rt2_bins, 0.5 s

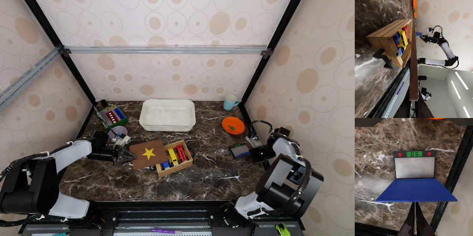R 262 -463 81, 25 7 -97, 25 -97 0, 3. L 229 143 151, -1 -97 -26, -3 -25 97, 5. Camera -58 -53 795, 64 -2 -77, -1 -100 1

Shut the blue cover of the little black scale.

0 175 141 119 127 127 128 245 126 113 110 127 130 127 255
